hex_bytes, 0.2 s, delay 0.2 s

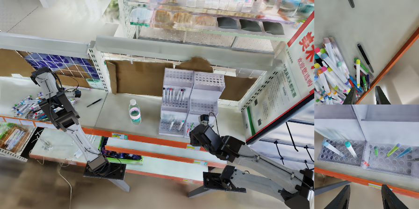R 210 778 325, -18 76 62, 98 19 5, 48. L -519 815 513, -10 99 -4, 30 -1 -95, 30. Camera 926, 2 84 54, 100 -2 0

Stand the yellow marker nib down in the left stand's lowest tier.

80080080080080080078D7D37C29128117EC813AAD
